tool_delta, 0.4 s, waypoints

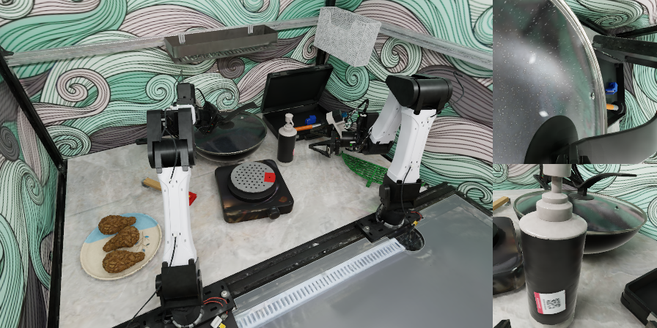R 235 563 812, -97 12 23, 22 -10 97, 83. L -99 528 889, 53 48 70, 52 -84 18, 7. Camera 665, 0 64 77, 100 1 0

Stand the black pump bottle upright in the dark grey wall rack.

R481480494505498510501 L497495501501499499493
